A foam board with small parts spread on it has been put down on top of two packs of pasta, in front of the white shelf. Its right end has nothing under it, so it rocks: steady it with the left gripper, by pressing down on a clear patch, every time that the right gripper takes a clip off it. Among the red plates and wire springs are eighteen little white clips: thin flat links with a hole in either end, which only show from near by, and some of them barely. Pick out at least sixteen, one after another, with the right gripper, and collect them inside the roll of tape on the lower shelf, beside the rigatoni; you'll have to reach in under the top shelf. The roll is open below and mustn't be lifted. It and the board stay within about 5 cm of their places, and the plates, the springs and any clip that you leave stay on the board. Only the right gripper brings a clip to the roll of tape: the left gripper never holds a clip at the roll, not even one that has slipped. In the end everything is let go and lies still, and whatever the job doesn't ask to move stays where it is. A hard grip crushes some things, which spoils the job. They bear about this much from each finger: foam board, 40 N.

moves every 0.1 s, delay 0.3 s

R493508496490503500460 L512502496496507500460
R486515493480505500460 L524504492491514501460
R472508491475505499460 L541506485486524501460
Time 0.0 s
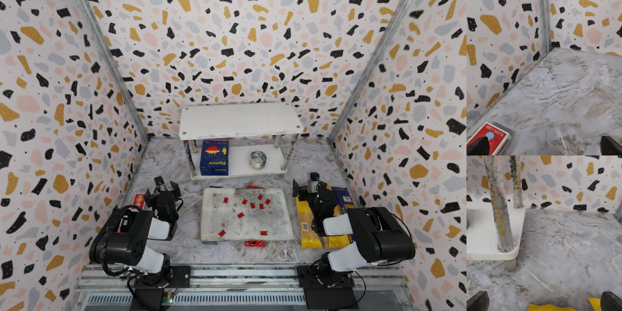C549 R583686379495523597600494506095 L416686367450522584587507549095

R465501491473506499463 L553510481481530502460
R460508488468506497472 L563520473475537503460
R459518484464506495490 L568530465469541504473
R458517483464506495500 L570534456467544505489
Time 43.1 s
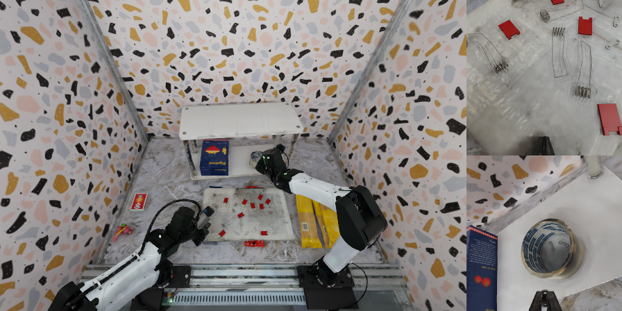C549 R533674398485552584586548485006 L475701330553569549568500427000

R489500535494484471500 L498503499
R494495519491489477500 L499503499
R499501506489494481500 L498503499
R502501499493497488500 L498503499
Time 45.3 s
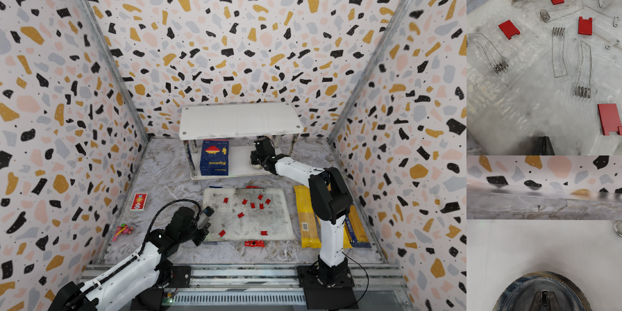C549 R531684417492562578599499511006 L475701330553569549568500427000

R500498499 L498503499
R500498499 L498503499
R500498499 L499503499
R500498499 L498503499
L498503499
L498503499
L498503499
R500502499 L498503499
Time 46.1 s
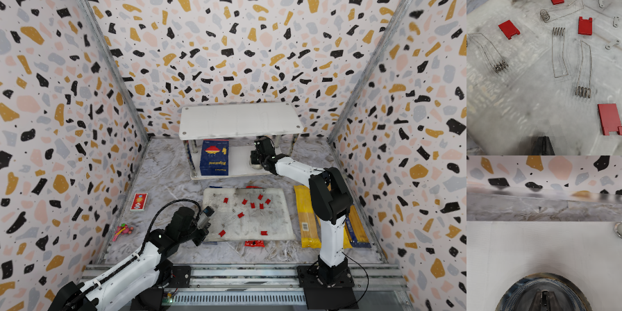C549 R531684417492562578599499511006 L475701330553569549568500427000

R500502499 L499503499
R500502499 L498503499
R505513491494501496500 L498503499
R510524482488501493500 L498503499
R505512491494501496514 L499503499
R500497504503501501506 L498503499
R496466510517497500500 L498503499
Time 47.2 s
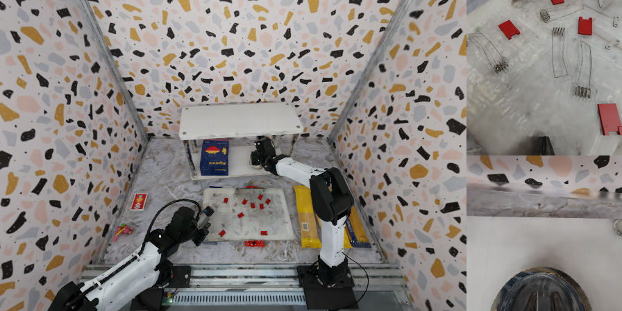C549 R532683416491561579599497513012 L475701330553569549568500427000

R523528420477469465507 L499503499
R525531420468469468500 L499503499
R525530423464470471500 L498503499
R526545428458471474500 L498503499
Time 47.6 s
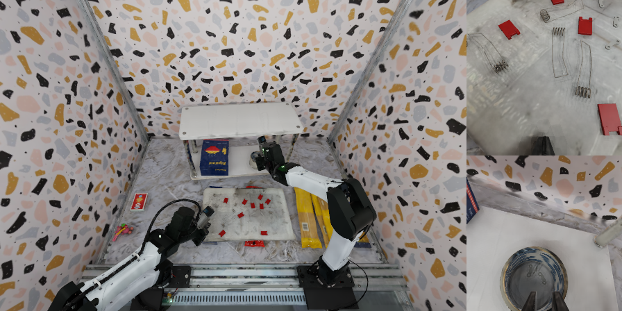C549 R535674403486556582593479531016 L475701330553569549568500427000

R529558432453472475500 L498502499
R531559438452473477500 L498503499
R530559442451473479500 L498503499
R525549459460477483500 L498503499
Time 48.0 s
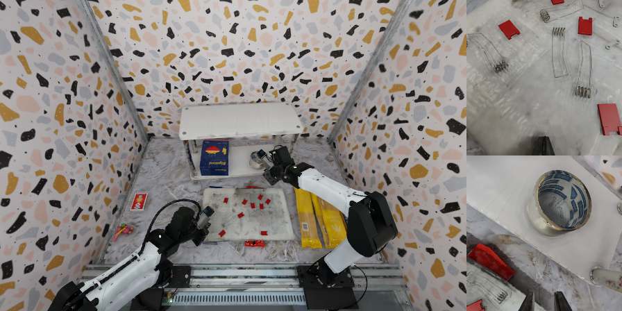C549 R543681381485583553570471566018 L475701330553569549568500427000

R520537475470482487500 L498503499
R512522484480488492500 L499503499
R507513488487492495500 L498503499
R504510488490495497500 L498503499
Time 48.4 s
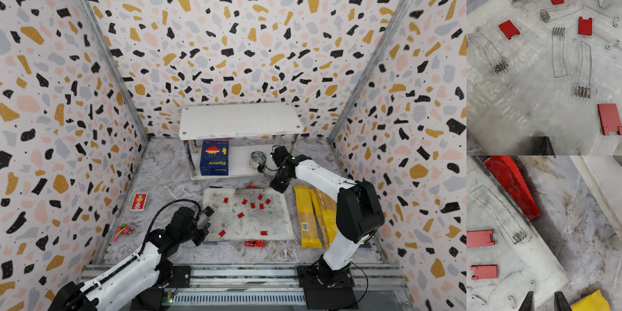C549 R551694372494598518550487586018 L475701330553569549568500427000

R503510489491497498500 L498503499
R502509490492499498500 L498503499
R502509491492499498500 L498503499
R502509493493500498500 L498503499
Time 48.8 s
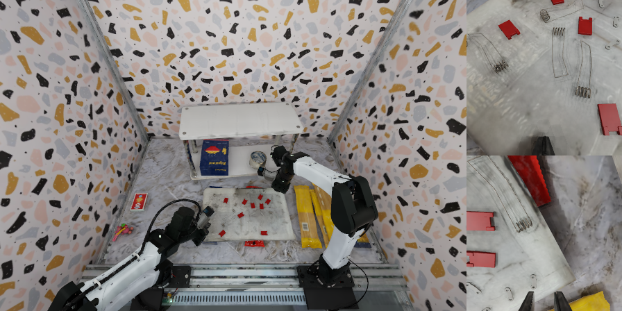C549 R552695371496599513545490589018 L475701330553569549568500427000

R502507494495500499500 L498503499
R501503496 L498503499
L498503499
L498503499
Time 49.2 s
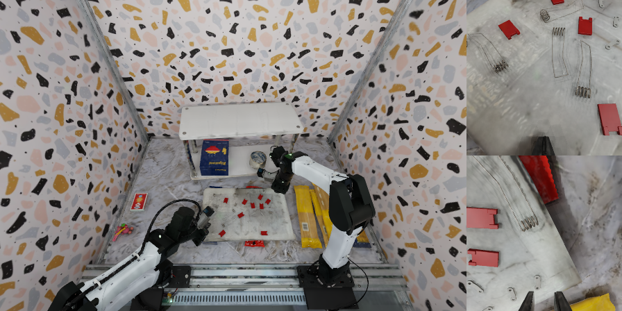C549 R552697370497600508544494590018 L475701329553569549568500427000

L498503499
L498503499
L498503499
R503510498497500499500 L498503499
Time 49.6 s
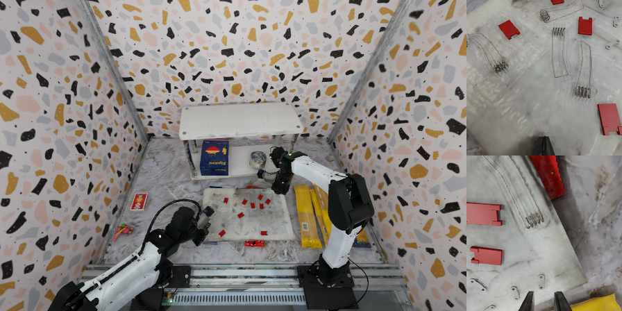C549 R552698369497600506544496590018 L475701329553569549568500427000

R506521495494499498500 L498503499
R507529493492499496500 L498503499
R506532491491499496500 L498503499
R504528490492499496500 L498503499
R504524491493499497500 L498503499
R503517492495499498487 L498503499
R503516492495499498487 L498503499
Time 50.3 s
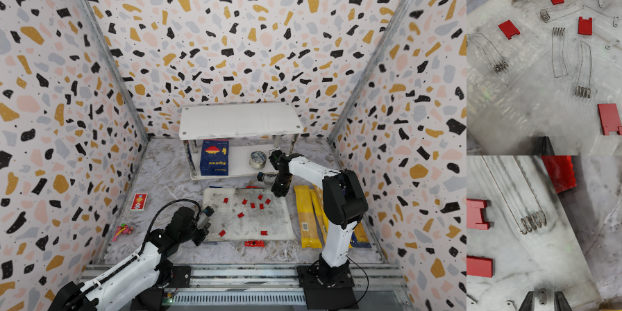C549 R554704368500600499544501590018 L475701329553569549568500427000

R502512493496500498494 L498503499
R502508494498500499500 L498503499
R498481507509502502500 L498503499
R495455519520504506500 L498503499
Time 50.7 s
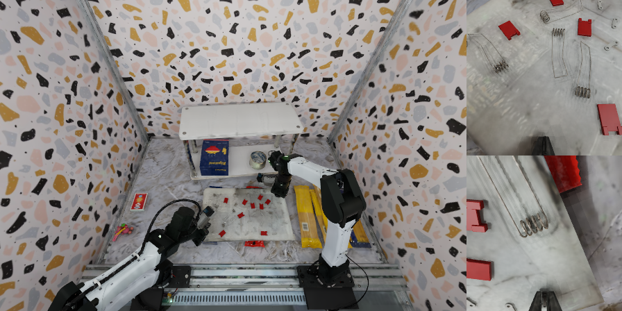C549 R554705368500600498543501590006 L475701330553569549568500426000

R486448535532514510505 L498503499
R478448548540525513500 L498503499
R472454554543531516500 L498503499
R467457557543532519500 L498503499
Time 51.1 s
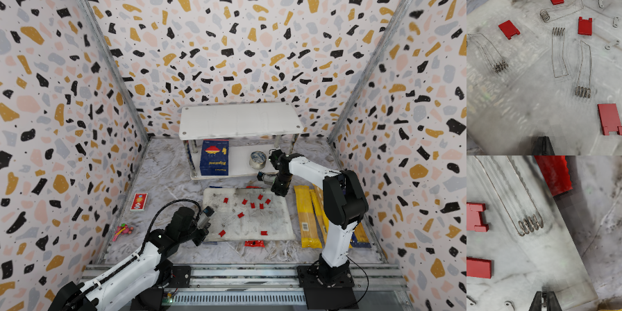C549 R553701370498600506545496589006 L475701329553569549568500427000

R467450555545531523500 L498503499
R470438554548531528500 L498502499
R476429546549531532500 L498503499
R480425538549530535500 L499503499
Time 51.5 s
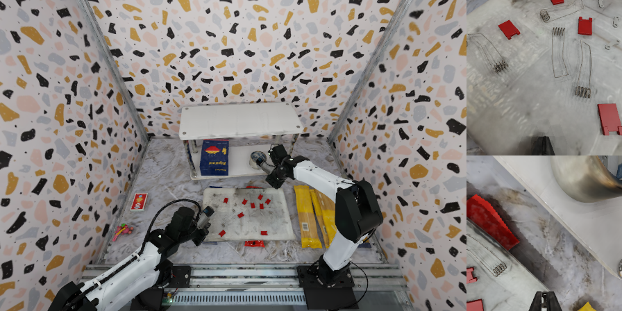C549 R545690382490590542566474570006 L475701329553569549568500427000

R485434534546529536500 L498503499
R489444532544528537500 L498503499
R492448541540525539500 L498503499
R493452549536523540500 L498503499
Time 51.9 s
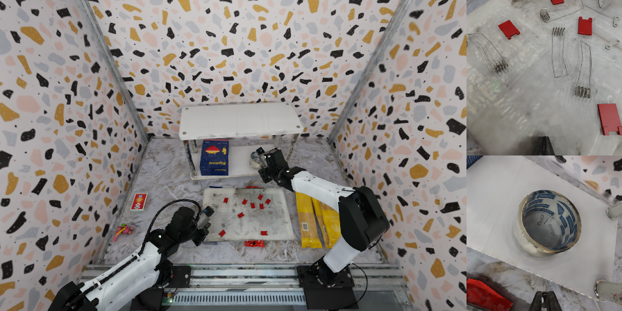C549 R537679392487565575587471540006 L475701329553569549568500427000

R494495549512516529500 L498503499
R494530544489510519500 L498502499
R496529541480505511500 L498503499
R496524535477501506500 L498503499
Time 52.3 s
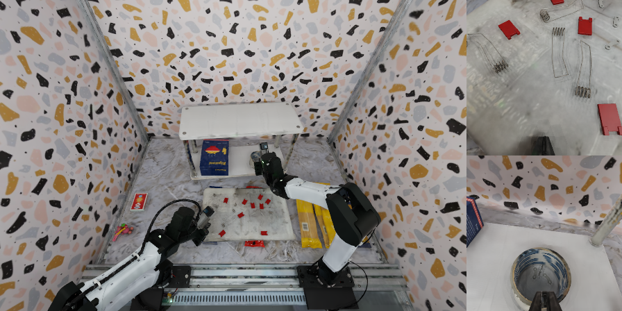C549 R532673403489537592598490515006 L475701329553569549568500427000

R497516516480499500500 L498503499
R499514500482498495500 L498503499
R501514491487499494500 L498503499
R501512493492500496500 L498502499
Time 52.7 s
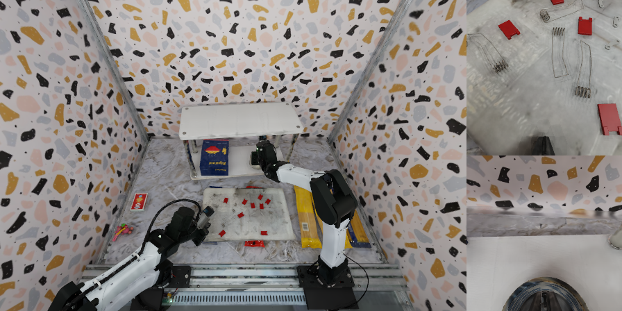C549 R531680419490552585599503510006 L475701329553569549568500427000

R500509496497501498500 L498503499
R499504500 L498503499
R498499503 L498503499
R499498504 L498503499
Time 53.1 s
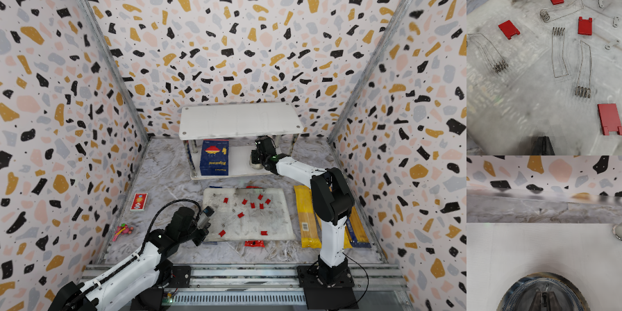C549 R532683416491563577599499512006 L475701329553569549568500427000

R499497504 L498503499
R499496504 L498503499
R500495504503501501500 L498503499
R500495503 L498503499
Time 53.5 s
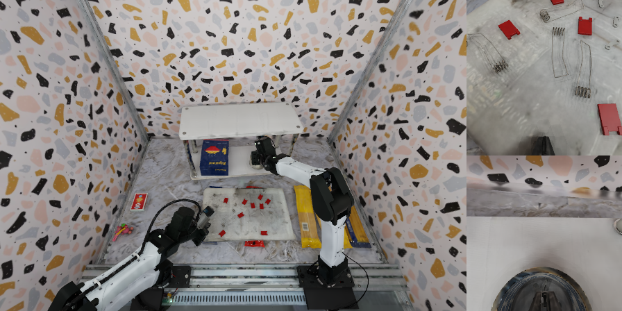C549 R532684416492563577599499512006 L475701329553569549568500427000

R500497502 L498503499
R500498501 L498503499
L498503499
L498502499
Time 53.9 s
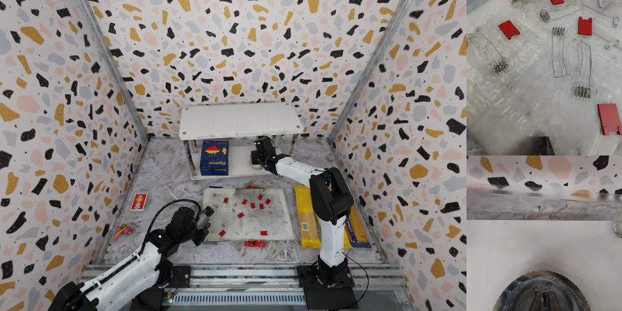C549 R532683417492562578599499511006 L475701329553569549568500427000

L498503499
R505511491493500496500 L498503499
R509522482487500493500 L498503499
R504510491494500497514 L498503499
R497494504503500502505 L498503499
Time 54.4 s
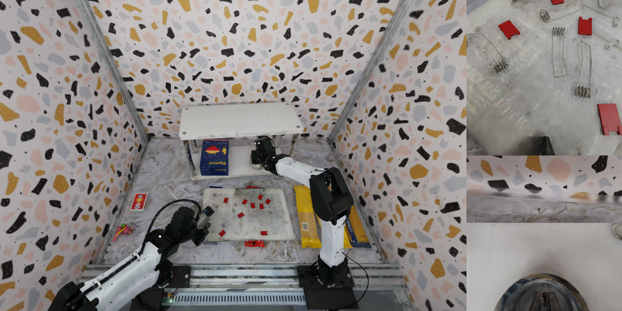C549 R532683417492561579599499511006 L475701329553569549568500426000

R493464508517495498500 L498503499
R492441507528489493500 L498503499
R504461480516479480500 L498503499
R514479455502471471500 L498502499
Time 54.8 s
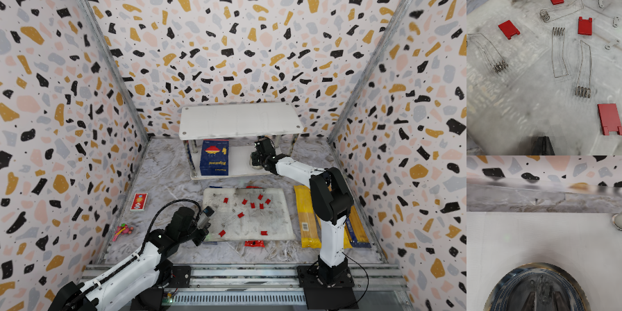C549 R532685416493563577599498511013 L475701329553569549568500426000

R523492434488466469508 L498502499
R526506419477462469508 L498503499
R529518410469462471505 L498502499
R531527406464463474500 L498503499
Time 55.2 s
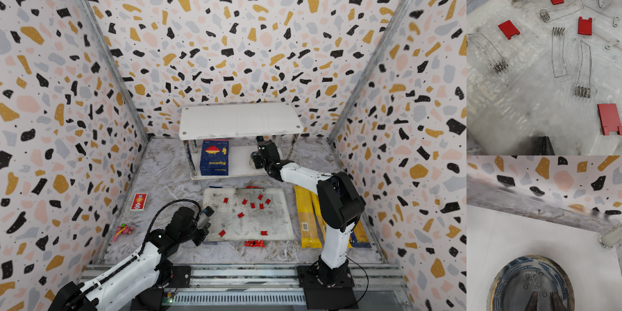C549 R535678407488558580592476531014 L475701329553569549568500426000

R531537405461465476500 L498503499
R531544404458466478500 L498502499
R528549412456467479500 L498503499
R526548420456468480500 L498503499
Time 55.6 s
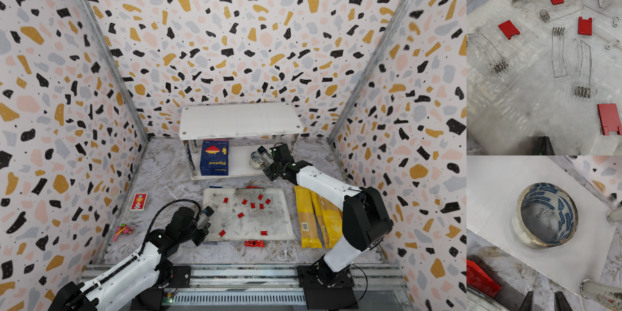C549 R543680386484580558569467564018 L475701329553569549568500426000

R518539441465474484500 L498502499
R513530460474479487500 L498502499
R508513474484486493500 L498503499
R504502482490491497500 L498503499
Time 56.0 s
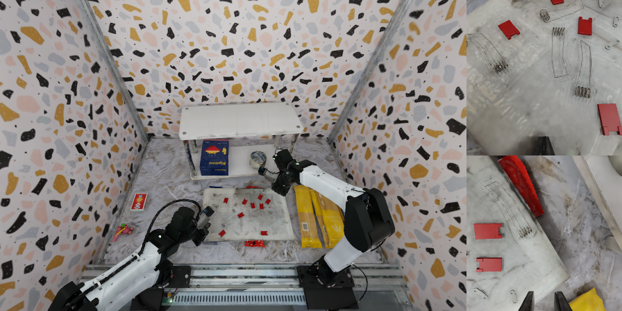C549 R550692369491596526546481587018 L475701329553569549568500426000

R503498485493494499500 L498503499
R502498486494496500500 L498503499
R502499486494497500500 L498503499
R502499486494497500500 L498503499
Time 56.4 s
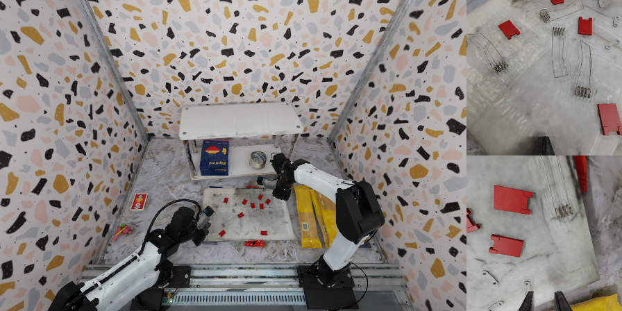C549 R552698364497599512533489594018 L475701329553569549568500426000

R501499487494498500500 L498502499
R501499490496499501500 L498503499
R500498494 L498502499
R499498498 L498503499
